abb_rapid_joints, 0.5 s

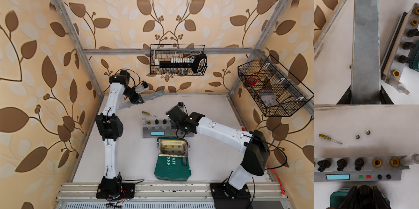R joints 49 97 81 -44 29 43, 331 -43 191, 65 3 -76, -1 -100 -5, 26. L joints -4 132 144 -85 30 56, 482 186 223, 22 -52 -82, -91 -42 3, 38. Camera -144 71 879, 67 1 -75, 0 -100 -1
T_ROB_R: MoveAbsJ [49.4,96.7,80.8,-43.7,28.8,43.1], vmax, fine, tool0;
T_ROB_R: g_MoveTo 26.2;
T_ROB_L: MoveAbsJ [-4.2,132.0,144.0,-84.7,30.3,56.1], vmax, fine, tool0;
T_ROB_L: g_MoveTo 37.6;

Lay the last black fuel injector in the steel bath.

T_ROB_R: MoveAbsJ [49.3,107.8,97.3,-73.2,8.0,51.4], vmax, fine, tool0;
T_ROB_R: g_MoveTo 0.0;
T_ROB_L: g_MoveTo 0.0;
